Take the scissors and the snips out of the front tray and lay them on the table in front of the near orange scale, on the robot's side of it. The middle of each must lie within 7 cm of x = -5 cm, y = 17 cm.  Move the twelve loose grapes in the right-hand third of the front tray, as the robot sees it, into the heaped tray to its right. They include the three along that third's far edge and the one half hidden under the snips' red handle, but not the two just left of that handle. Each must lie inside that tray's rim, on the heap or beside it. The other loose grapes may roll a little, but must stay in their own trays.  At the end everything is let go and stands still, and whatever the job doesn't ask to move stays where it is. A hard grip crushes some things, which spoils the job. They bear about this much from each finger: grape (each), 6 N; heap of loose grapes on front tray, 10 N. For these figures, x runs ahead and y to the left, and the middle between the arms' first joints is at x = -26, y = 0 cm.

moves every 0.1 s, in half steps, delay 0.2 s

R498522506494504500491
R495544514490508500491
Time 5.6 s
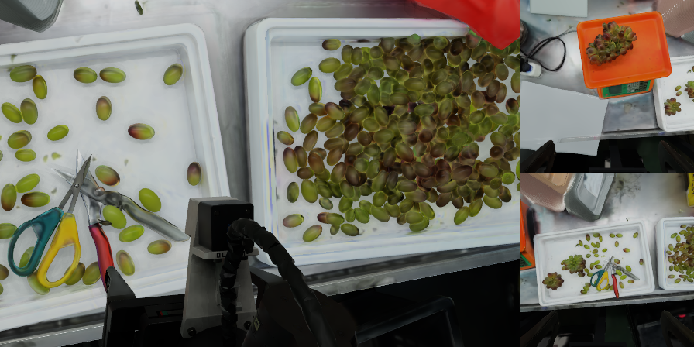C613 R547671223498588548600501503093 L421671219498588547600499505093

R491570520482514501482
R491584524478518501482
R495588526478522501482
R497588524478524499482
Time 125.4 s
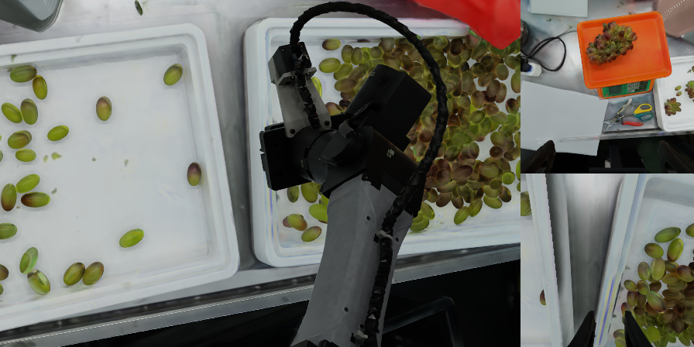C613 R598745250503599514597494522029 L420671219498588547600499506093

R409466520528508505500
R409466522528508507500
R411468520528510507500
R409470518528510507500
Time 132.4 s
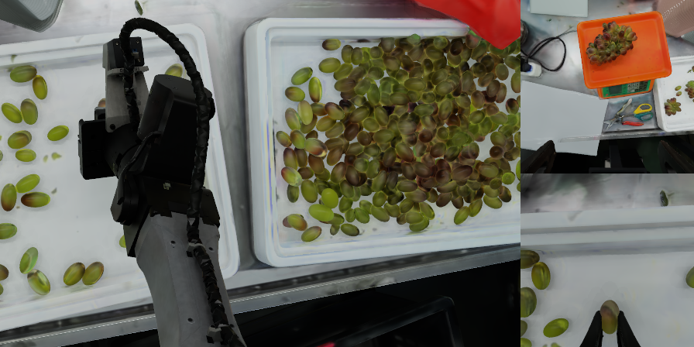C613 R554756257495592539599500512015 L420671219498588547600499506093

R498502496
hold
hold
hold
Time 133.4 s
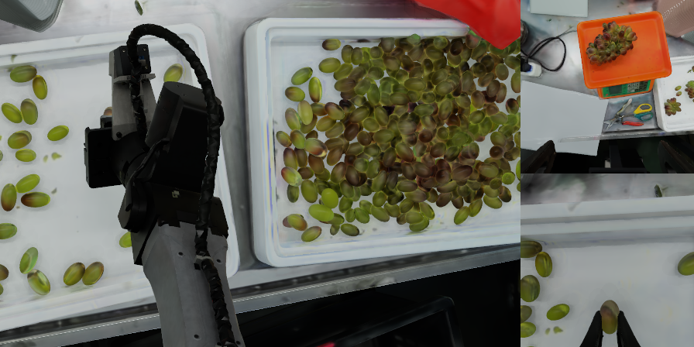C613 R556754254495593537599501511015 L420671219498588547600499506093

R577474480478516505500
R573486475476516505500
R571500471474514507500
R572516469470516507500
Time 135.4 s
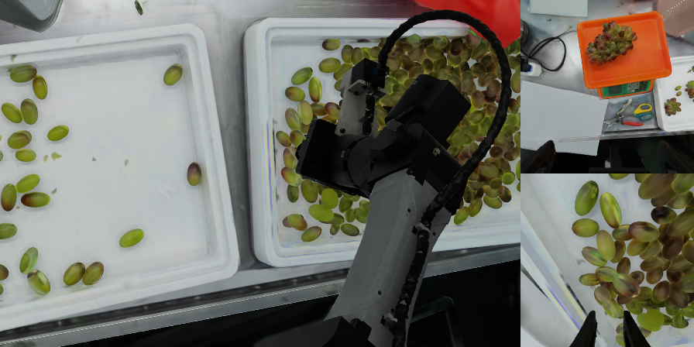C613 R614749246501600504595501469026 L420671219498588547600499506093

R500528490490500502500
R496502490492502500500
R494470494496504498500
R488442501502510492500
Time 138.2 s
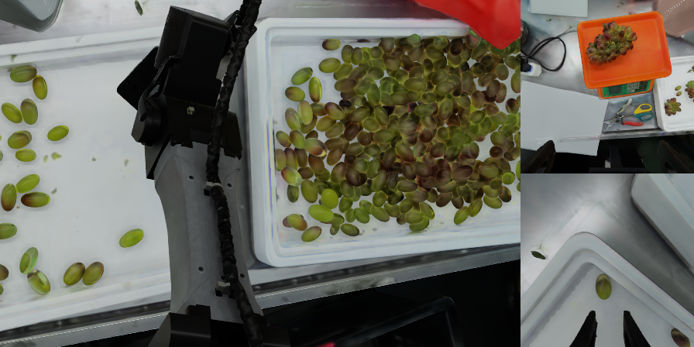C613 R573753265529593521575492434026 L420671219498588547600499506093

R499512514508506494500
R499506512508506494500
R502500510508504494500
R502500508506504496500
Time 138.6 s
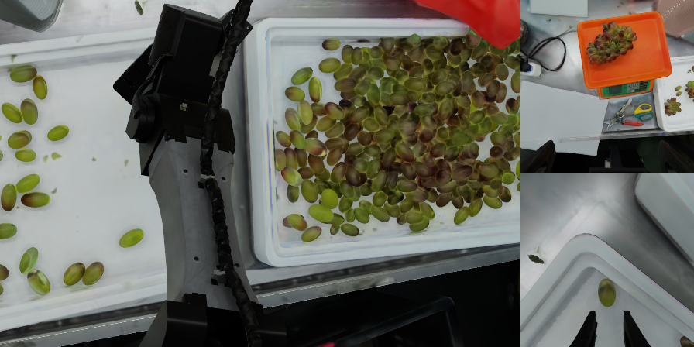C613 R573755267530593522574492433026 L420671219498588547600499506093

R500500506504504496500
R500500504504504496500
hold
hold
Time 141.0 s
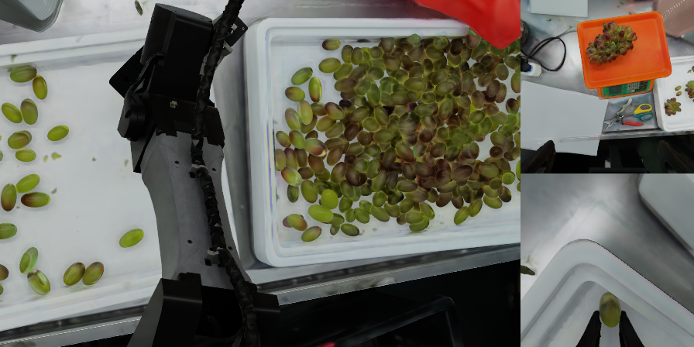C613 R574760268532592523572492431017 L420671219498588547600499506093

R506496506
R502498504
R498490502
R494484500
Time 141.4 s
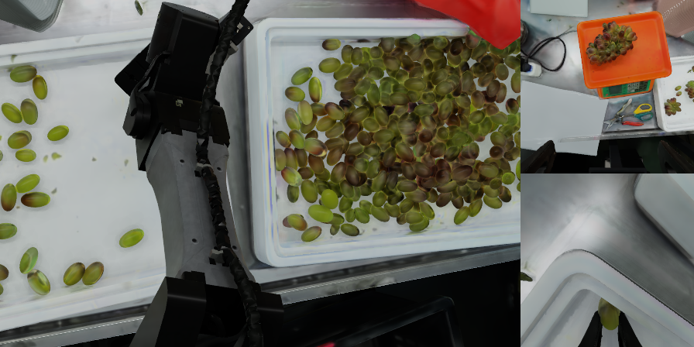C613 R575760268533592523572492431017 L420671219498588547600499506093

R490474496
R486464491
R486464493
R490464494
R492464498
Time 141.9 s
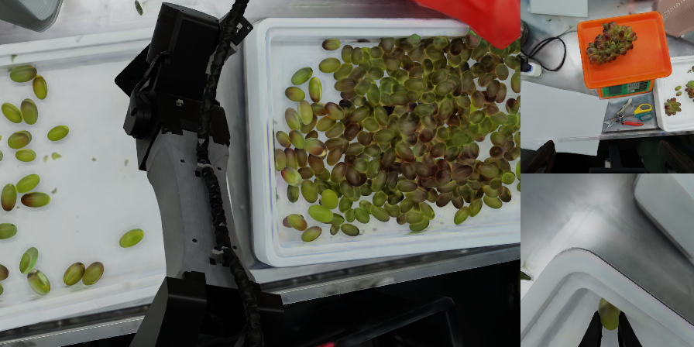C613 R575760268533592522572491431017 L420671219498588547600499506093

R492464500
R492466500
R492464500
R492470502
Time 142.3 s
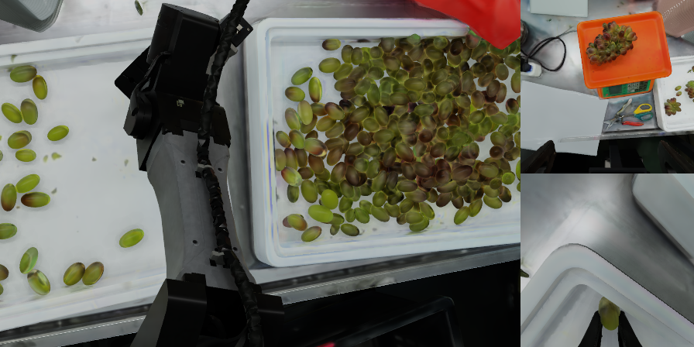C613 R575759267532592522572491431017 L420671219498588547600499506093

R492484498
R492504494
R494514490
R496512492
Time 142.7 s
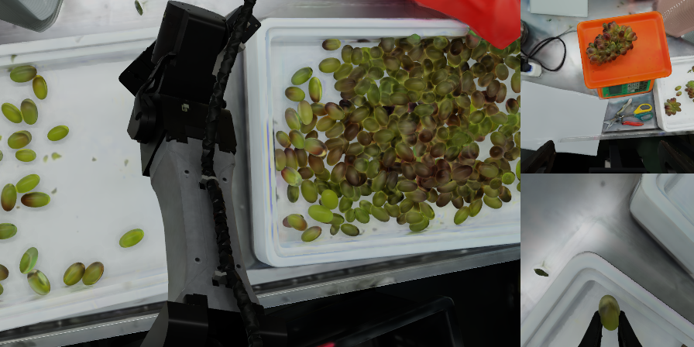C613 R574754268533591525572493431017 L420671219498588547600499506093

R500508498
R500506500
R500504500
R500504500
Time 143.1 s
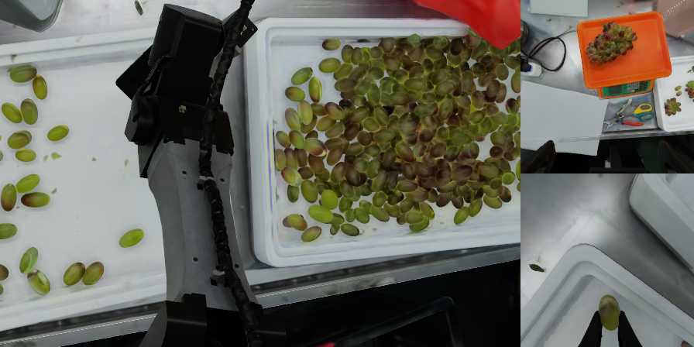C613 R574755267533591524572492431017 L420671219498588547600499506093

R500504500
R500504500
R500504500
R500504500
R500504500
R500504500
R500504500
R496484494
R493462486498500504500
R505442476496502508500
R517422469496504510500
R545418470499506512500
R569426473499508512500
R583446474499506512500
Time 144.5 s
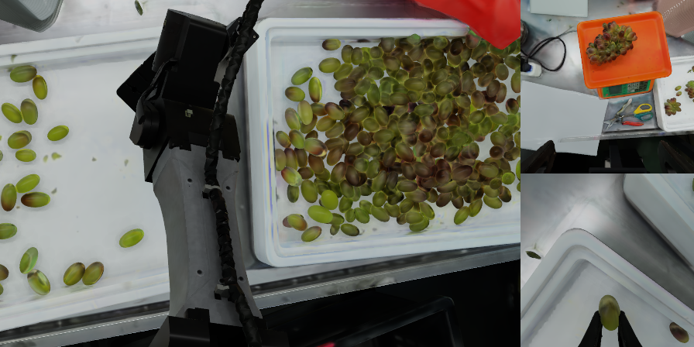C613 R574750263529594519571493430017 L420671219498588547600499506093

R581460476495504512500
R575468477495500512500
R573474481495498514500
R573488477493498514500
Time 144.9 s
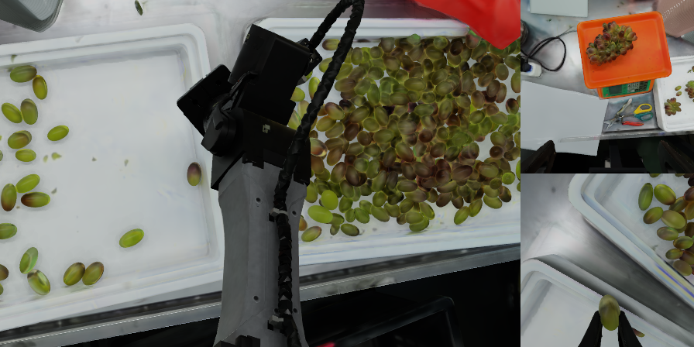C613 R589744259525595517566496425017 L420671219498588547600499506093

R573502471489498516500
R572510467487498517500
R572510467487498517500
R572508469489500518500
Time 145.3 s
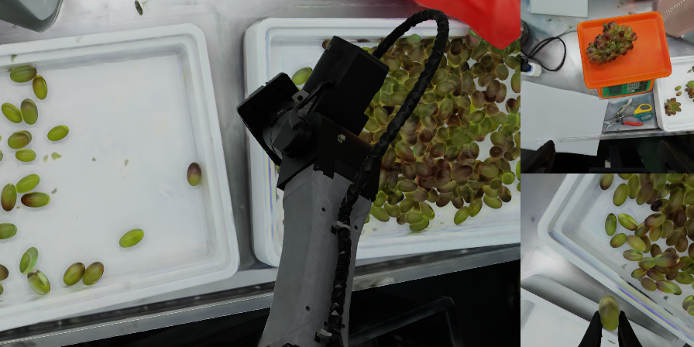C613 R602742256520597514563498423017 L420671219498588547600499506093

R570510469489500518500
R568518469489500518500
R566524467487498517500
R560538467487498517500
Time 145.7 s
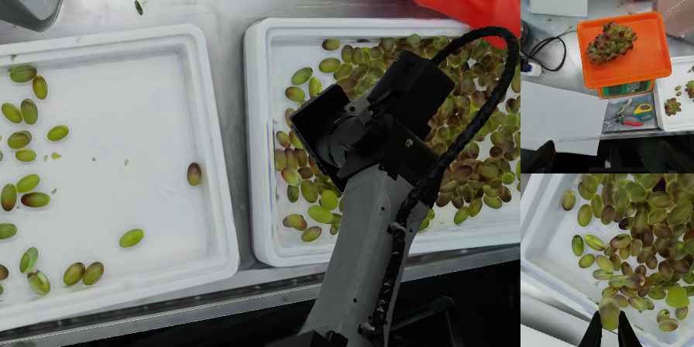C613 R615742253516598511561500420017 L420671219498588547600499506093

R554548468487498517500
R533554474489496514500
R517556481493496512500
R503536486496494508511
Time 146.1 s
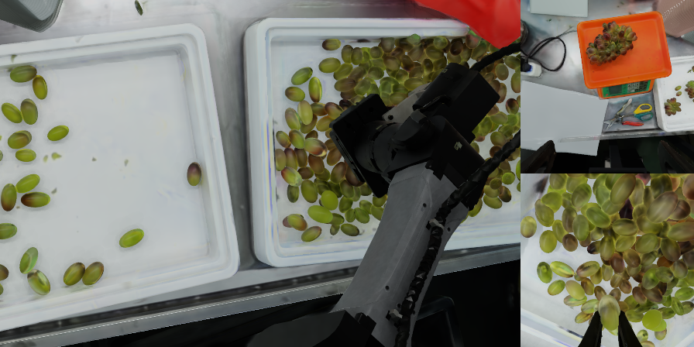C613 R628749250510599507558499419017 L420671219498588547600499506093

R500518496498494506511
R500508498500496504506
R500506498
R500506498
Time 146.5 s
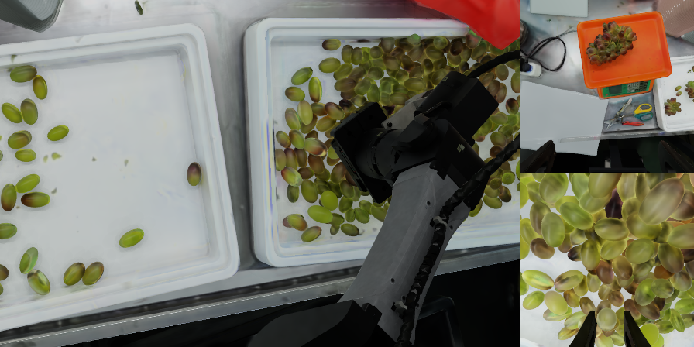C613 R628753248508600505559499419027 L420671219498588547600499506093

R500506496
R496484496
R492460494
R484436491498500502500
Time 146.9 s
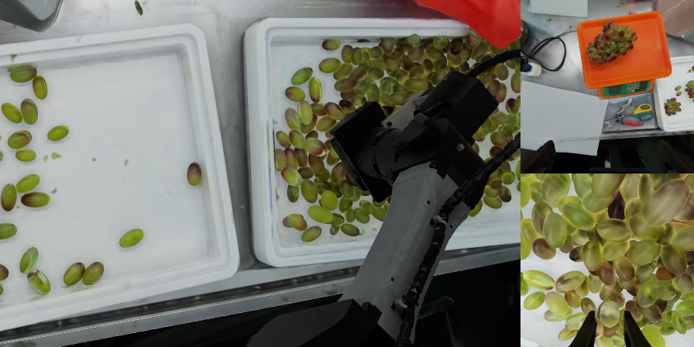C613 R628753248507600505560500420027 L420671219498588547600499506093

R479416487500504502500
R461412480
R447406478502506500500
R431420475504508498500
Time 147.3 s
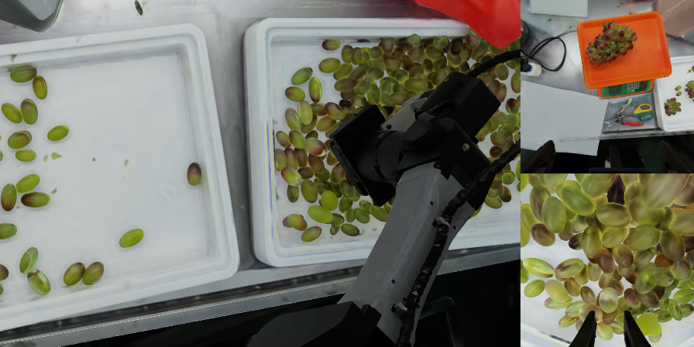C613 R625750246504600502560499420027 L420671219498588547600499506093

R423442480504508498500
R417464478504510498500
R423472482506510496500
R427470483508512494500
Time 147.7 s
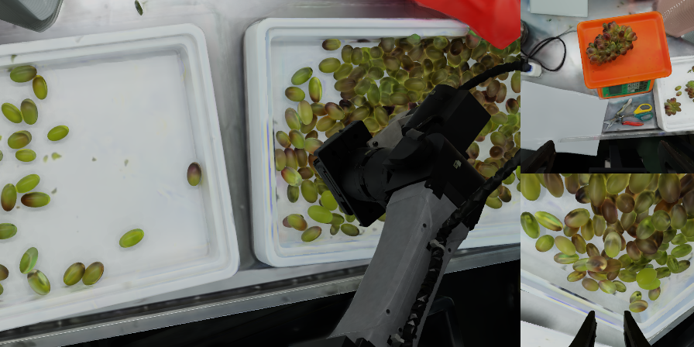C613 R613743240501600499558499419027 L420671219498588547600499506093

R431466485508512492500
R433466487510512492500
R431468487508512494500
R429474483508512494500
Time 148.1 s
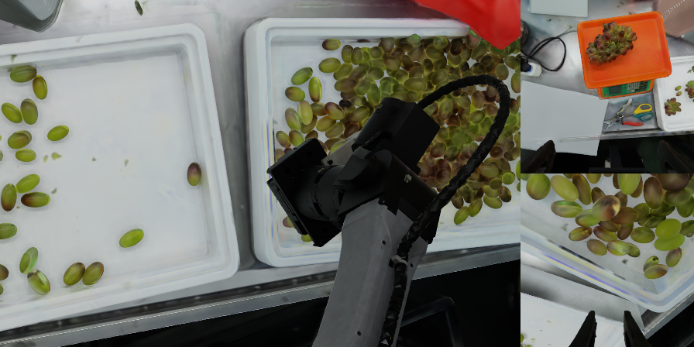C613 R599743235500600498556498417027 L420671219498588547600499506093

R429476481508512494500
R427480479506512496500
R427482479506512496500
R427490479506514496500
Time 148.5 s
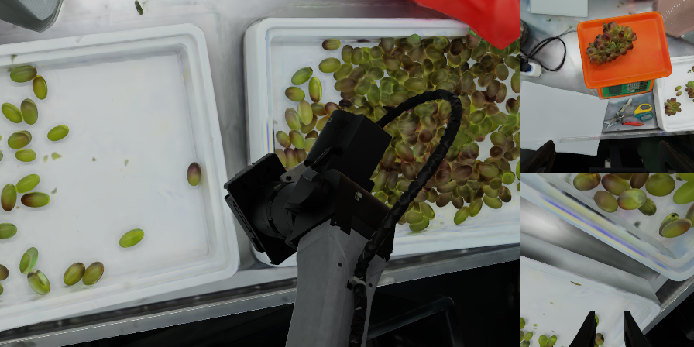C613 R587742230500600497554498416027 L420671219498588547600499506093

R425496476506514496500
R429502477506514496500
R435506481508514496500
R456502490508512496500
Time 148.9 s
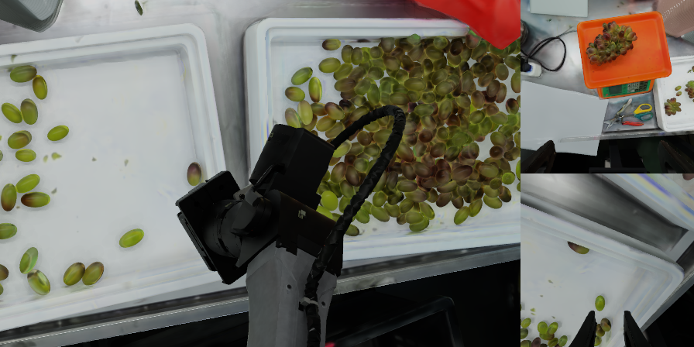C613 R574744226499600496552497415027 L420671219498588547600499506093

R470510497508512496500
R482514501508510496500
R480520497508508496500
R480518497506506496500
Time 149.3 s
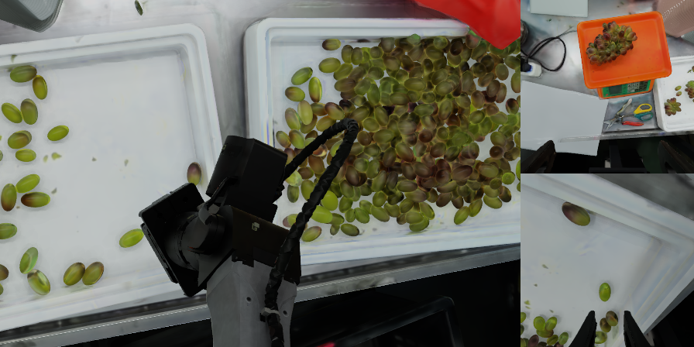C613 R568748223498600496549497413027 L420671219498588547600499506093

R484514499506506496500
R488510501506506496500
R490510498506506498500
R490512496504504498500
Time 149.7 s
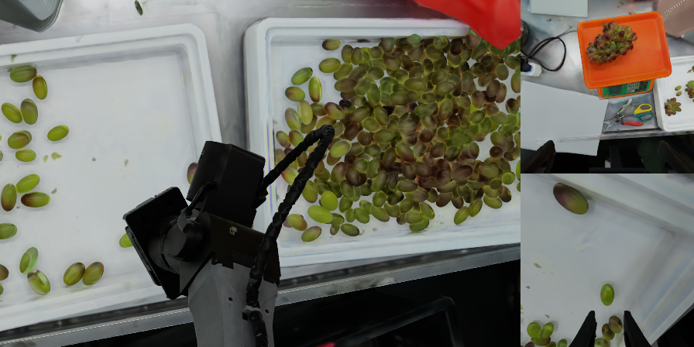C613 R565751223499600497548498413027 L420671219498588547600499506093

R488512493
R488512495
R490510496
R492506496
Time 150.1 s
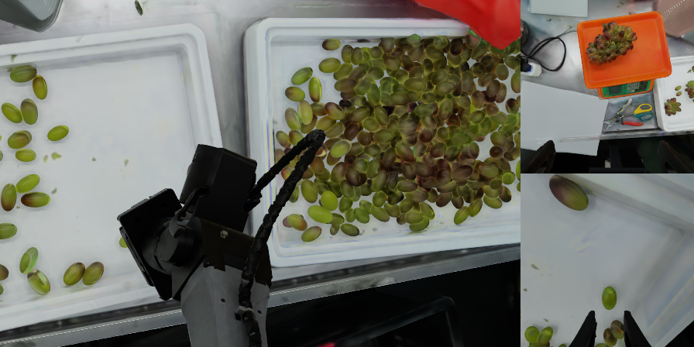C613 R564753223499600499548499412027 L420671219498588547600499506093

R494504494
R494504492
R494504490
R494502492
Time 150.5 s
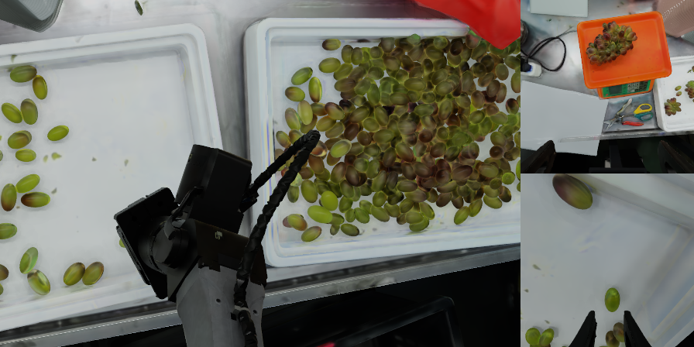C613 R564754223499600500548500412027 L420671219498588547600499506093

R496500494
R498498498
hold
hold
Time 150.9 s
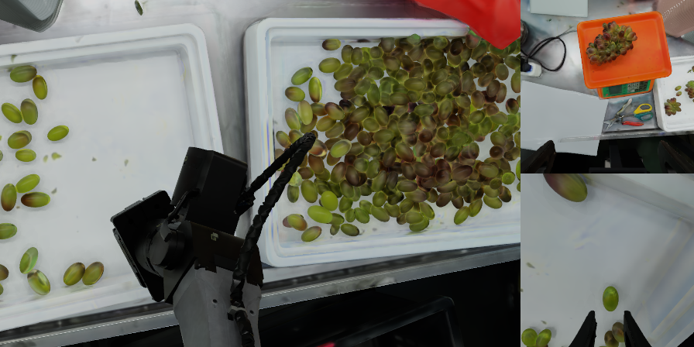C613 R563754222499600499547499412027 L420671219498588547600499506093

R502496502
R502494502
R502494502
R502494502
R504494502
R502496500
hold
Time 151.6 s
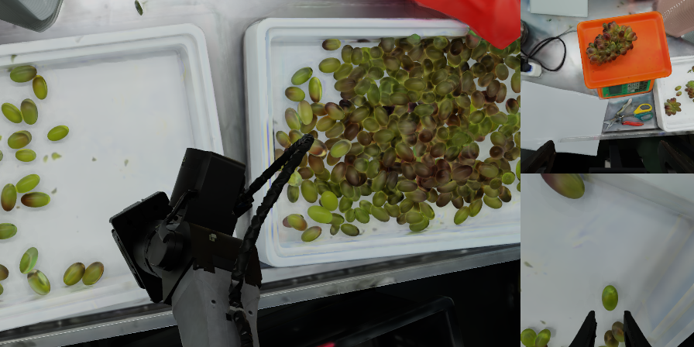C613 R563754222499600499547499412027 L420671219498588547600499506093

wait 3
R504504496
R506506496498502500500
R506512496
R506518498
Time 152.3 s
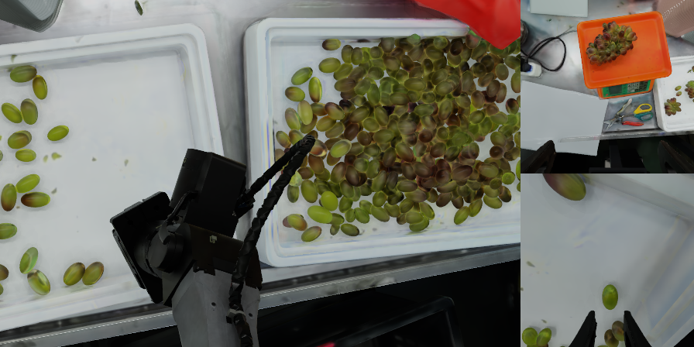C613 R563754222499600499547500412027 L420671219498588547600499506093

R504528498
R504538496
R504542496
R504542496
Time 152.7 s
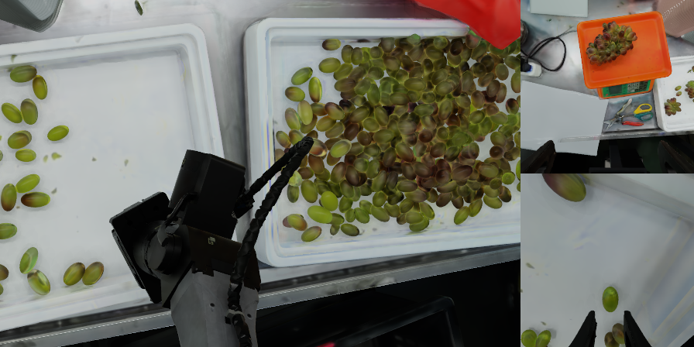C613 R563755222500600501547501412027 L420671219498588547600499506093

R504532496498502500495
R504522498498502500495
R502518496498502502495
R504516496496502502495
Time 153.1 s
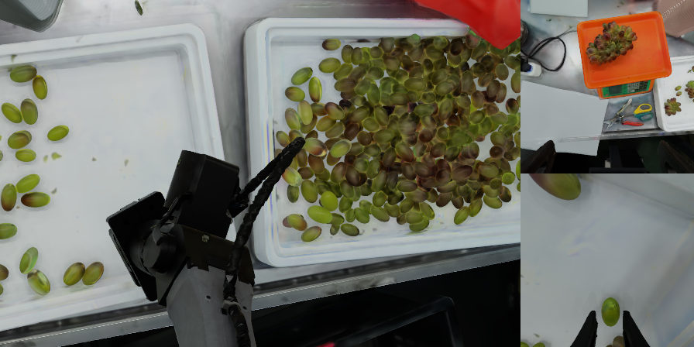C613 R563759222500600501547500412023 L420671219498588547600499506093

R502516494496502502495
R502516494496502502495
R502514496496502502495
R502510496
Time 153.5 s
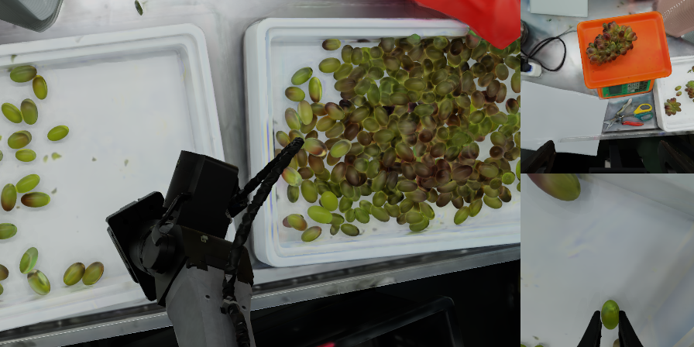C613 R563759222500600500547500412016 L420671219498588547600499506093

R502504498
hold
hold
R500492500
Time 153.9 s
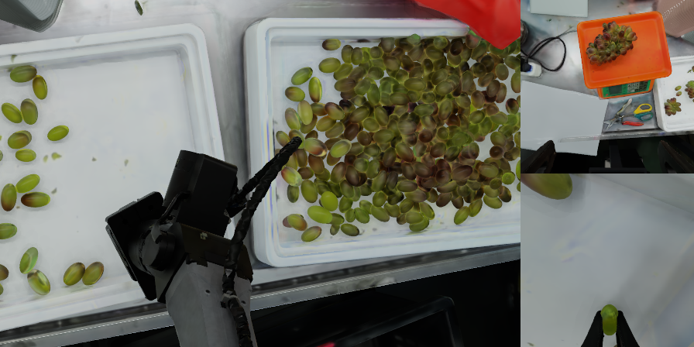C613 R563761222500600499546500411014 L420671219498588547600499506093

R498482500
R498470500
R500460502
R500462506
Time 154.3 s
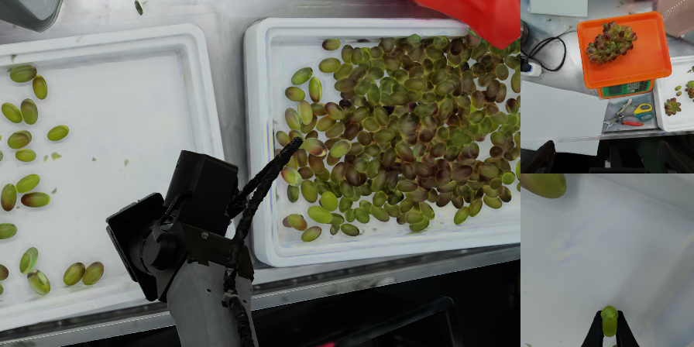C613 R563761221499600498546499411014 L420671219498588547600499506093

R502464510506500498500
R502472510506500498500
R502476510506500498500
R501476512506500498500
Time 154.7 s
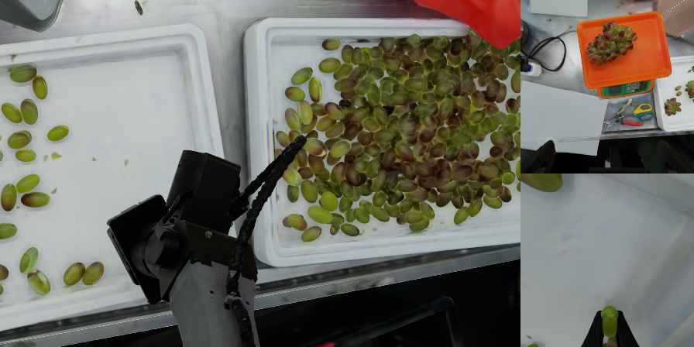C613 R563759220499600496546497411014 L420671219498588547600499506093

R503476512508500498500
R503480512506500498500
R502486508
R500496504
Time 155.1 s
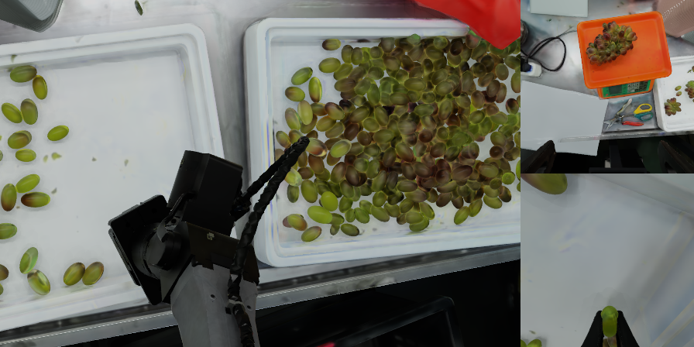C613 R563756221499600498546499411014 L420671219498588547600499506093

hold
hold
hold
hold
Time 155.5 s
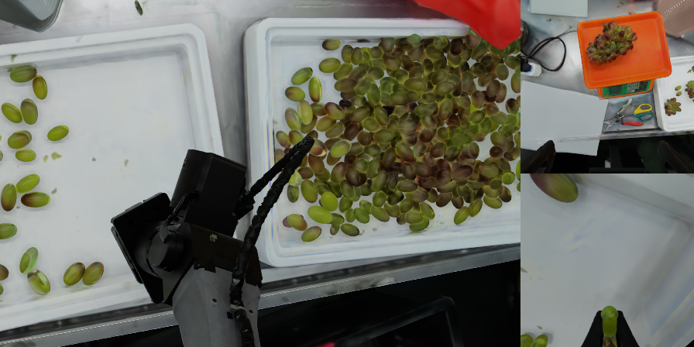C613 R563756221500600499546499411014 L420671219498588547600499506093

R510484502
R522466503
R546458506502502500500
R562460507502502500500
R572472503498502500500
R572482499496500502500
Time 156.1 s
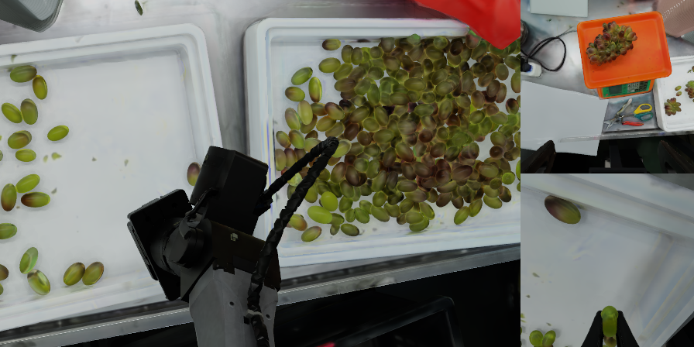C613 R570750223500600501542500409014 L420671219498588547600499506093

R572496499494498504500
R570510495492498504500
R568516493490498506500
R568516497492498506500
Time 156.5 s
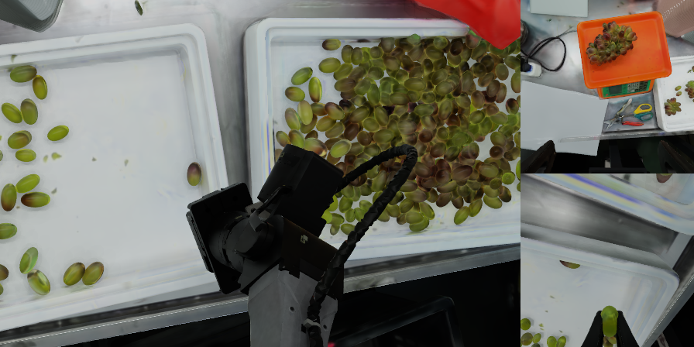C613 R584745226502600503537502407014 L420671219498588547600499506093

R572514499494498504500
R572516499494498504500
R570520499494498506500
R572522501494498506500
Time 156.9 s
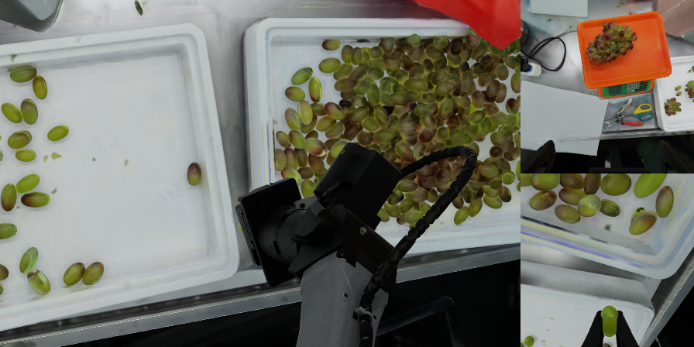C613 R597744227502600502534501406014 L420671219498588547600499506093

R572524499494498506500
R570526499494498506500
R568528499494498506500
R568530501494498508500
